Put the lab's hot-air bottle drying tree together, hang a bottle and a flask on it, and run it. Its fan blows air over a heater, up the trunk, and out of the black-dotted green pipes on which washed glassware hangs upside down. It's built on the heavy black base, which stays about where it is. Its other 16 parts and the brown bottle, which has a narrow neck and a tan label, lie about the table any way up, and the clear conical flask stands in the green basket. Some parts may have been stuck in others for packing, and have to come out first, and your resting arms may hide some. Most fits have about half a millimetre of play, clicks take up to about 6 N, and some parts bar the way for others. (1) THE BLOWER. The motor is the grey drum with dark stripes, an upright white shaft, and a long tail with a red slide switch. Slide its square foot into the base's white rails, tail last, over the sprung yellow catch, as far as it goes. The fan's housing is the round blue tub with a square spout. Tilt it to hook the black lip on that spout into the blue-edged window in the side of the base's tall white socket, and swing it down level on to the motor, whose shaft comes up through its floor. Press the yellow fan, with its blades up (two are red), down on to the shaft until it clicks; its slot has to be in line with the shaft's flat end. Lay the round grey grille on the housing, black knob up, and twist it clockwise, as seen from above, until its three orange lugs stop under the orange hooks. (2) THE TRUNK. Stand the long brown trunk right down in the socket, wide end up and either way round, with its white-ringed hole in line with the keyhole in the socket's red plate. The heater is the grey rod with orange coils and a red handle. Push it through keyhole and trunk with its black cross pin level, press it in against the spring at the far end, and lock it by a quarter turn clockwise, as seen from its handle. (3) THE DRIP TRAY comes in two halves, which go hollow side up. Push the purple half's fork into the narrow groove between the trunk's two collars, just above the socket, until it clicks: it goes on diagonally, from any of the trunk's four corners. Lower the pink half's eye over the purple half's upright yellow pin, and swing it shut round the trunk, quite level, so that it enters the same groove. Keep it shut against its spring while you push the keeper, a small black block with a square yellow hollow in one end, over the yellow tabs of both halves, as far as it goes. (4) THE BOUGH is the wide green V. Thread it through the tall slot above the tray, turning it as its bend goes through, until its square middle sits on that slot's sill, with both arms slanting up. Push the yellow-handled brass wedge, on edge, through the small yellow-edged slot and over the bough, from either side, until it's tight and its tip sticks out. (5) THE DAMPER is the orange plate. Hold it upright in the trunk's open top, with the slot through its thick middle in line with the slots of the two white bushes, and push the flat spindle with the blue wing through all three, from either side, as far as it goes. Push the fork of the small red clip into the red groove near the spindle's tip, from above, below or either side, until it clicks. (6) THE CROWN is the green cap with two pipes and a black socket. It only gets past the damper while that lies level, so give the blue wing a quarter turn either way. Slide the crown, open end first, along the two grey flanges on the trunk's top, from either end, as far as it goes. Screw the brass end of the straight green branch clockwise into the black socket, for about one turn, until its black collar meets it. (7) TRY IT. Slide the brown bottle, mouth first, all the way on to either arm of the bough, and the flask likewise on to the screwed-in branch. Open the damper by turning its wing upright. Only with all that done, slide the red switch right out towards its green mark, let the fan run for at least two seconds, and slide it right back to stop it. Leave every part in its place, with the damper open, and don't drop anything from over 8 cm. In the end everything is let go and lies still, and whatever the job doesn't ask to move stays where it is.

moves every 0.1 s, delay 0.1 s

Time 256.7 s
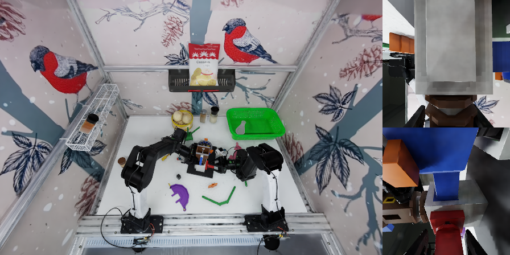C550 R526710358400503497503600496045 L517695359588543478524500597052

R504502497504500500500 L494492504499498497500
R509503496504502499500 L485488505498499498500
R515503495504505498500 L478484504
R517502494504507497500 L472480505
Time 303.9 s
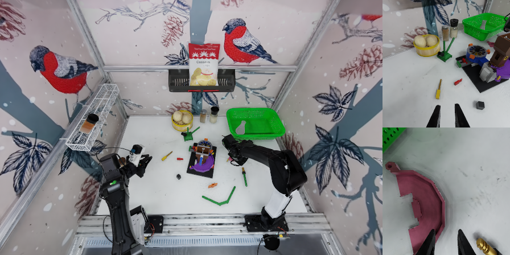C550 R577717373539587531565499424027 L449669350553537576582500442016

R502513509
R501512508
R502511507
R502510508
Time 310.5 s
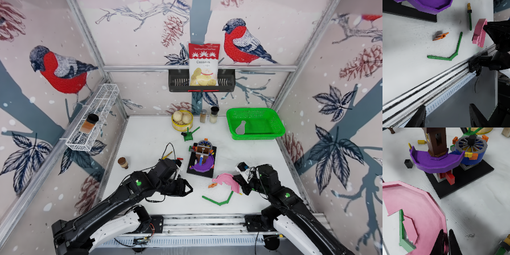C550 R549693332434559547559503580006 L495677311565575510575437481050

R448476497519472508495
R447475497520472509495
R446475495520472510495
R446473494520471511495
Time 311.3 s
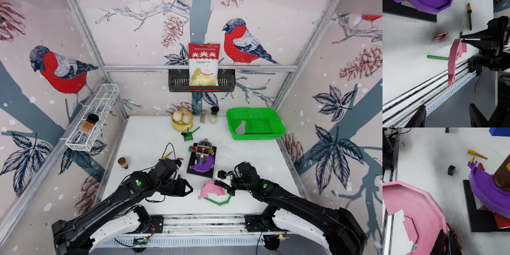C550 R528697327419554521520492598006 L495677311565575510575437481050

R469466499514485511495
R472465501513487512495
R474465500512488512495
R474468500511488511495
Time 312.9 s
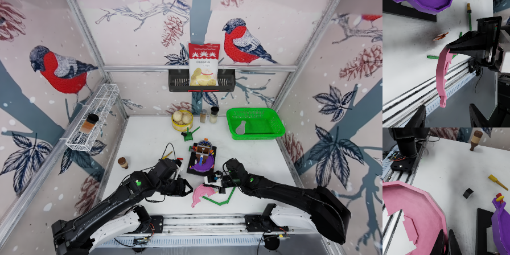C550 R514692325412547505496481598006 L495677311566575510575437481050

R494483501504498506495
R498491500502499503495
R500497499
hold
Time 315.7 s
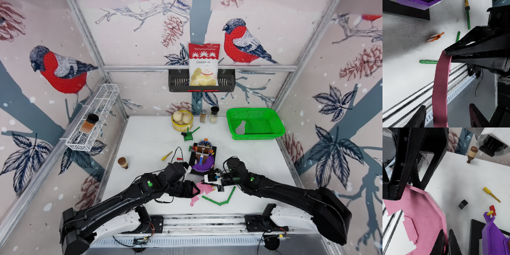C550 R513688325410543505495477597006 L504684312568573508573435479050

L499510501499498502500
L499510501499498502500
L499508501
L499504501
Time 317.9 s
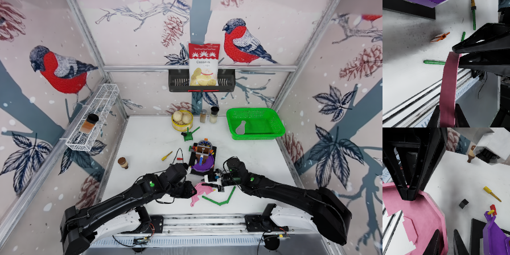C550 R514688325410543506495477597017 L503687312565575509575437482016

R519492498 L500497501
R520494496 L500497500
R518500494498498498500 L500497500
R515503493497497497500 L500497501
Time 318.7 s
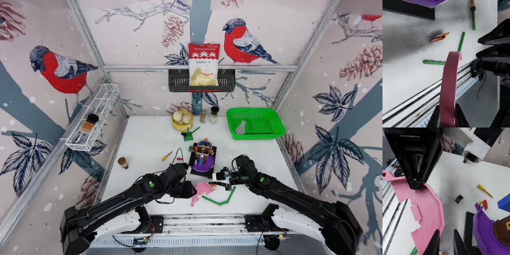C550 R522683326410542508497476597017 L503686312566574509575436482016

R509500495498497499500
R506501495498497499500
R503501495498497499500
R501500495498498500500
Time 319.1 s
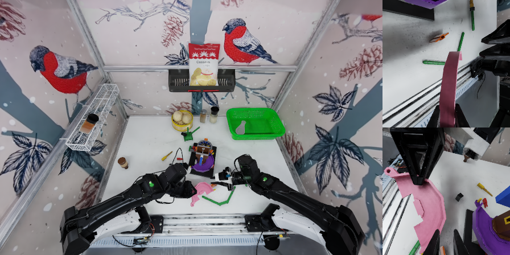C550 R524684325410543507496477597017 L503686312566574509575436482016

R501499496
R501499497
R500500497
R500501498
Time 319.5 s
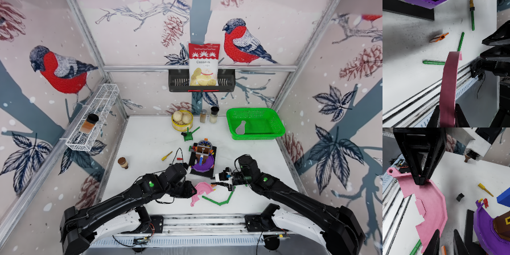C550 R524683325410542506496477597017 L503686312566574509575436482016

hold
hold
hold
hold
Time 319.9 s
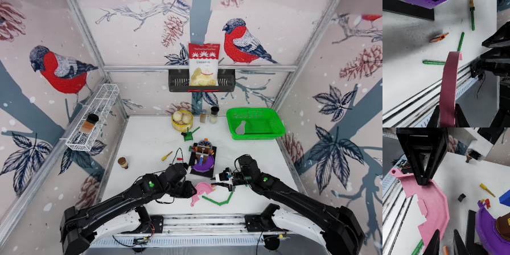C550 R524683324410542505495478597017 L503686312566574509575436482016

L488495507500500498490
L476490515501499496490
L477491513501499496490
L477490508501501496490
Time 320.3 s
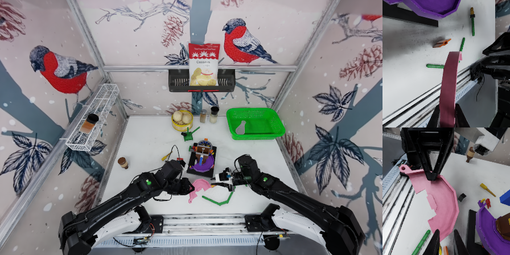C550 R524684324410543505495478597017 L498684318568572515574434485016

L477491505500504496490
L470490510499502495490
L469488510500502495490
L471487506500505494490
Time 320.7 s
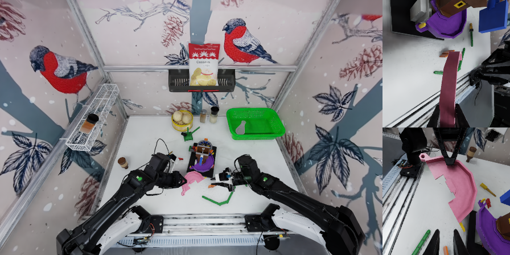C550 R524684324410543505495478597017 L488680325570569520571431487016

L473487504499506494490
L473488504499506493490
L475489503499506492490
L475489503498506491490
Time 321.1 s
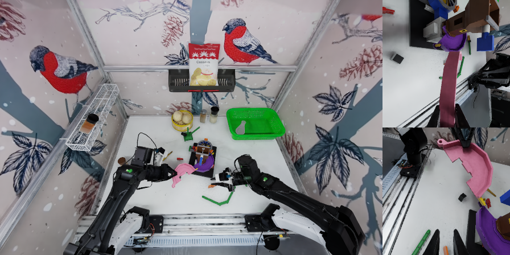C550 R524684324410543505495478597017 L478676331572566523569429487016

L475487504499506491490
R498506500498507500506 L475484505500506490490
R496514500496515500506 L476483506500505489490
R496520500495520500509 L481486512499504486490
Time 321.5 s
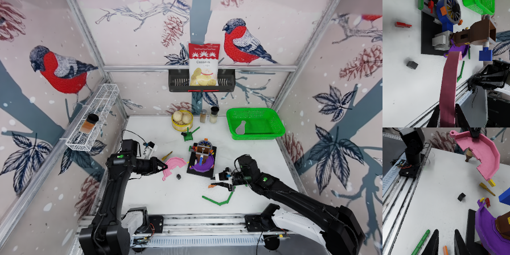C550 R524685324410543508498479598022 L466672339574562524566426488016

R496520503494523500506 L487489519499502484490
R497514510495524501500 L493491521499501483490
R494512514496525502507 L504496525498499483490
R493514514496526503507 L514499529497498483490
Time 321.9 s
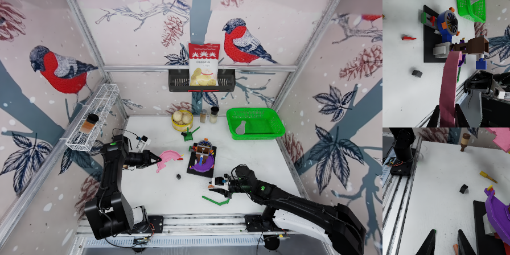C550 R521693322414547521516485598032 L461672349581554524558419488016

R493513513496523503500 L517501527497497484490
R486515518496524503506 L518503526496497485490
R479514523496525504506 L517506523495496485490
R470514526497525505500 L518509522493496485490
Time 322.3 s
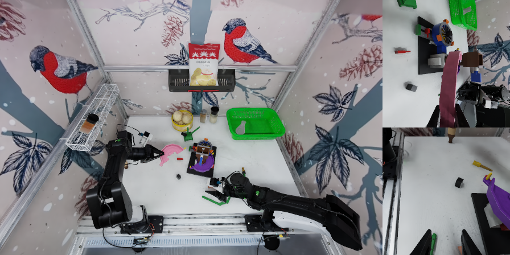C550 R517703323421553532532491594039 L465673357584547526551414489016

R466509529498524506500 L519510522493496486490
R472489527502519510500 L514506516494497488490
R469483527503518512500 L514506517494497488490
R469488524502517511500 L515507519494497487490
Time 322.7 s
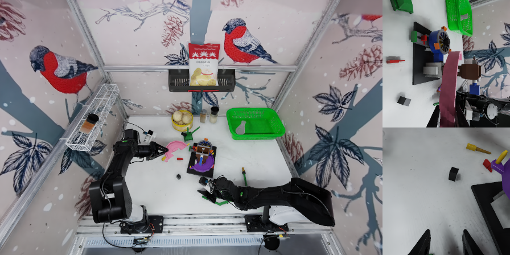C550 R508707329427553543546493588039 L469676364586541529545411492016

R465499523500517508500 L519512522493497486490
R467503522499517506500 L520513525493497486490
R478496517501514507500 L514508518494498489490
R480495516501513507500 L512505517495498489490
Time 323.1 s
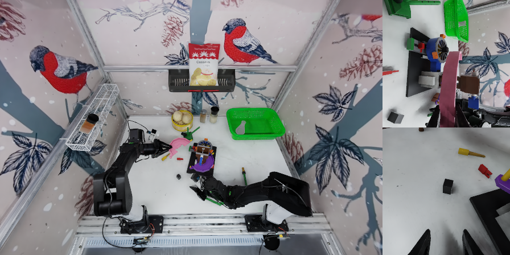C550 R499711333431553550556495583039 L474680371588536530538408497016

R482497514500512506500 L512504515496499490490
R480500514500512505500 L514507513495499490490
R486498510500509504500 L511507507495500492490
R490498508501508504500 L509506505496500492490
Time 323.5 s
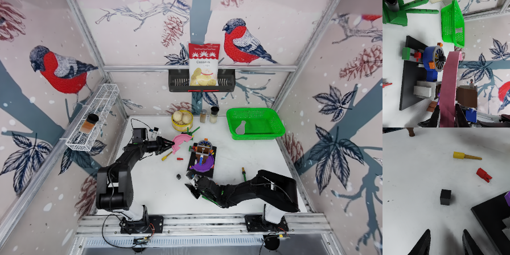C550 R494712336434552554562497579039 L477680376589531532533406499016

R491499508501508503500 L507506504496501493490
R490500507500508503500 L508508503496501493490
R490500506500507503500 L508509502495501494490
R492500506500507502500 L508508501495501494490
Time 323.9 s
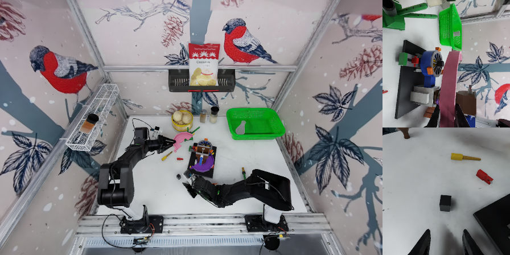C550 R491713338436552556565498576039 L478681379590528533530405500016

R493502506500507502500 L508507501496502494490
R493503505500506501500 L508509501495502495490
R496503504500505501500 L506509498495502495490
R498501503501505500500 L505508496496502496490
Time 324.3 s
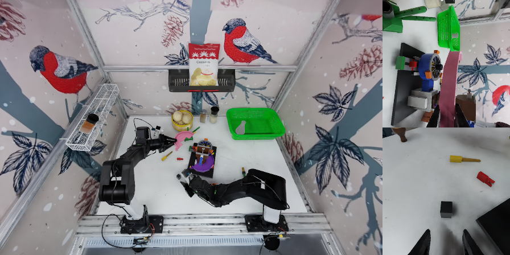C550 R489714339437552558567499574039 L479682381590526534528404501016

R500500502501504500500 L504506494496502497490
R500500501501504500500 L504506493496502497490
R501500501501503500500 L504507493496502497490
R501500501501503500500 L503507493496502497490
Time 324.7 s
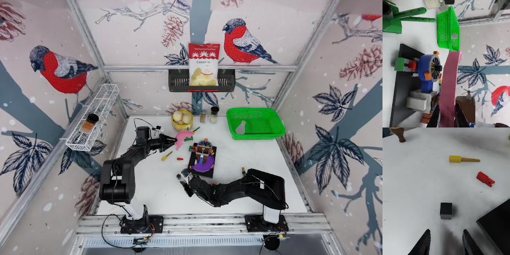C550 R489714339438552559568499573039 L480682381591525533526404501016

L503507494496502498490
L502504496497502498490
L501502497
L501501498
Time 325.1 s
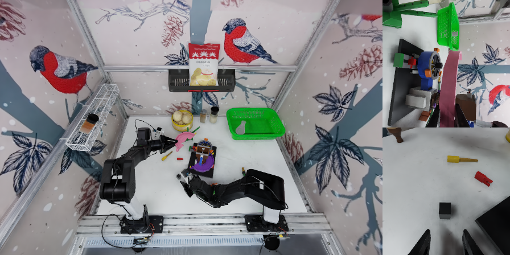C550 R489714339439551560570498572039 L480683380592525531525403503016

hold
hold
hold
R492505505500500501500
R486508509500501501500
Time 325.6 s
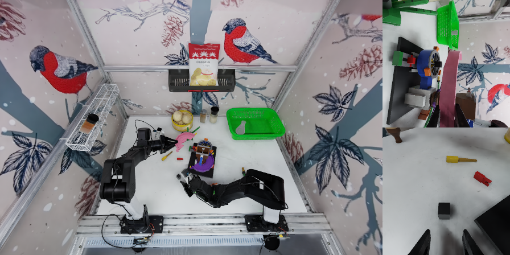C550 R488715340439552561570498572039 L480683380592524531524403504016

R485509510
R488506511
R490502511
R490501510501501502500
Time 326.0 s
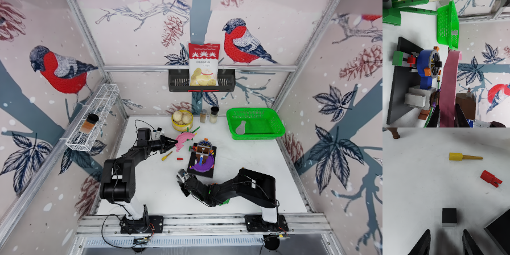C550 R484718341440552560570498571039 L480683380592524531524403504016

R492502510
R494502509
R495502510
R495502510
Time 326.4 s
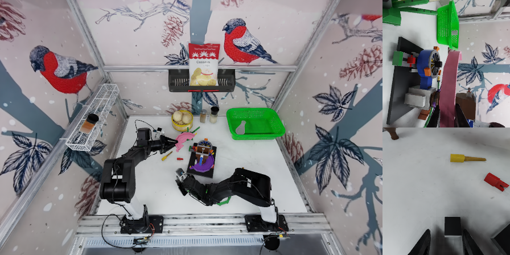C550 R481720343440552561571498571039 L480683380592524531524403504016

R494501510
R496500507
R498499505
R499498504
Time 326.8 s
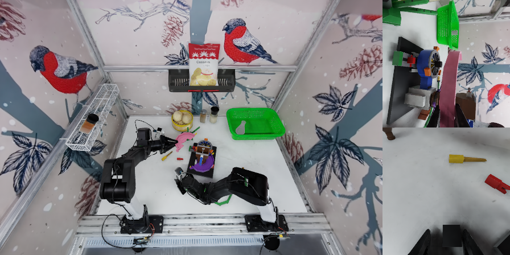C550 R480720345441552562571498570039 L480683380592524531524403504016

R499498503
R499498503
R499499502
hold
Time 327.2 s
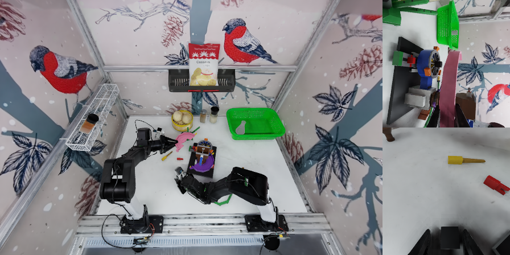C550 R480720346440551562571499570039 L480683380592524531524403504016

hold
hold
hold
hold
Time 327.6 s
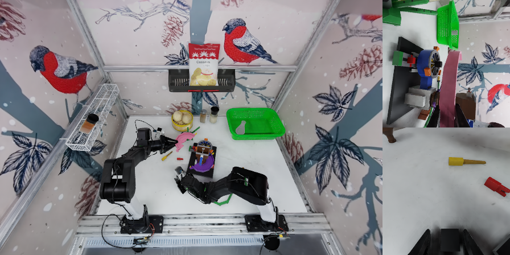C550 R480720346440551561571499571039 L480683380592524531524403504016

hold
R502501501
R502501503
R502502502
R502502501
R501501500500501500461
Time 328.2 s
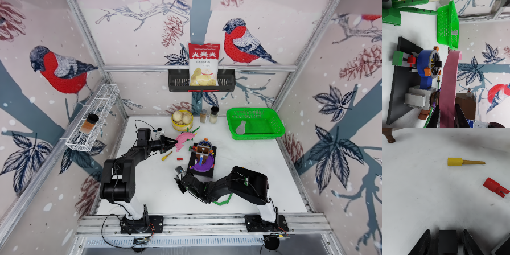C550 R480720346440551561571499571039 L480683380592524531524403504016

R501501499500501500461
R501501499500501500482
R502501500500501500483
R502501501500501500483
R502501501
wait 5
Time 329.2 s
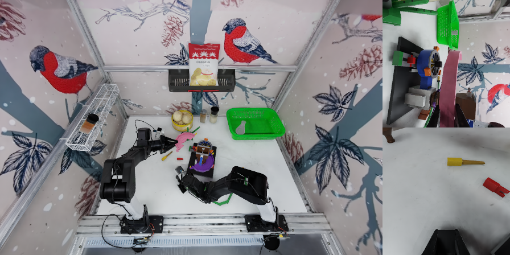C550 R480720347440551562571498570018 L480683380592524531524403504016

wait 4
R501490489
R501480478
R502480480
R501470474
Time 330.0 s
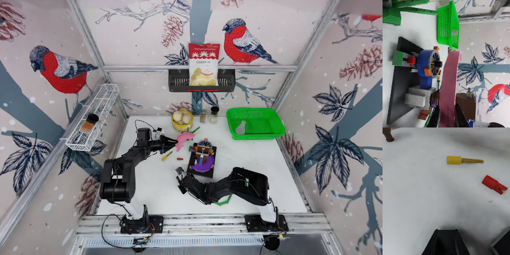C550 R481718342440551562571497571018 L480683380592524531524403504016

R501463475
R502469481
R504465480498502501490
R509464482497503500490
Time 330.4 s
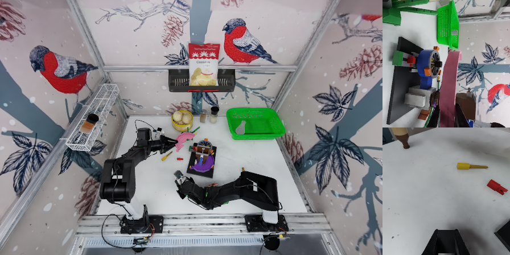C550 R480711336439550562571498571018 L480683380592524531524403504016

R509467485498503500490
R510458490497503501490
R514456497495505501490
R517453501494505501490
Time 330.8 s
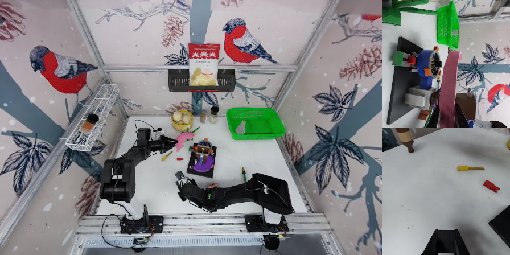C550 R483703332442553561572500569018 L480683380592524531524403504016

R517445502494506502490 L506501493
R518446501494505502490 L512503486
R518453501494505501490 L514502483
R521456501493505500490 L515494483
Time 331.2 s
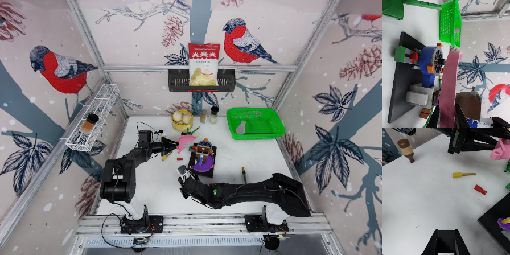C550 R487688332442554561575505566018 L483688376592526529525403508016

R522455501492505499490 L514487485505498500490
R521455500492505500490 L514486486505498499490
R522451499492504501490 L514489487504498499490
R524452497492504501490 L513491488504497499490
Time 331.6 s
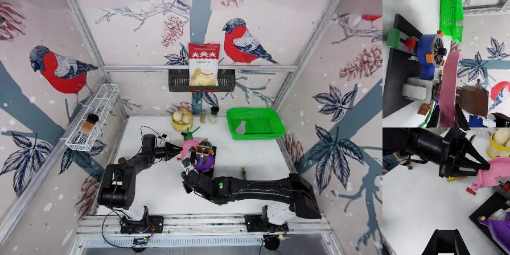C550 R492675333446557562579510560018 L489688369592526528526404506016

R525452497492504500490 L514491488504497499490
R521462496493503500490 L509489493504497499490
R522462496493503500490 L507488498504497499490
R525462496492503499490 L505489501504497499490
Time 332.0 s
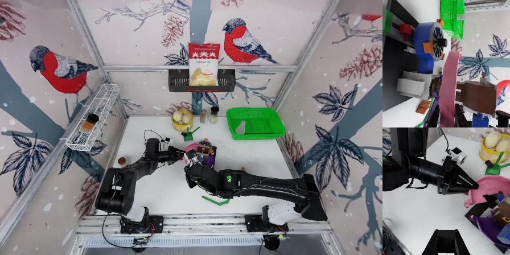C550 R496664333449560561582513556018 L493689365592527529526404506016

R526453497491503500490 L505491499503498499490
R523459497493503501490 L504491499503499498490
R526461496492503501490 L504490500504498498490
R528465496491503500490 L505491500504498498490
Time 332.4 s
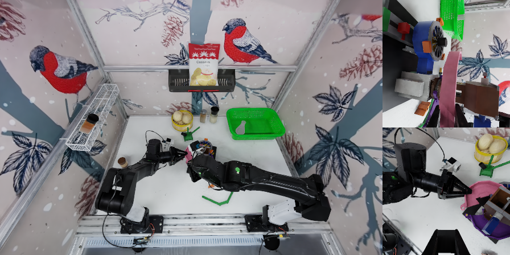C550 R499653334450562560584517552018 L494689365592527530526404506016

R530458498490504501490 L507493499503499499490
R525466497492503501490 L504492501503499499490
R527476503489506501490 L505493501503498499490
R530485509485508501490 L506495500503498498490
